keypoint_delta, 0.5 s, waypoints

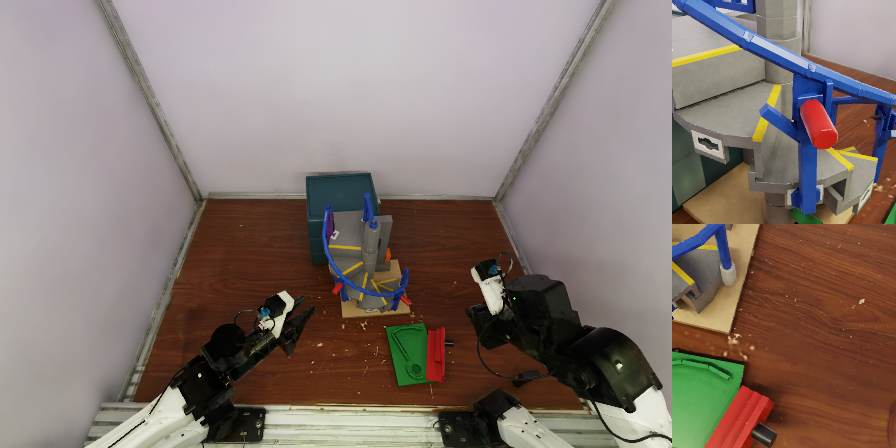R 293 602 279, -11 75 65, 96 -10 28, 34. L -67 649 307, 72 7 69, 69 0 -72, 29. Camera 874, 0 77 64, 100 0 0

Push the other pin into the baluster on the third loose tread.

R509509513495496503497506495 L500500500503500497497500503
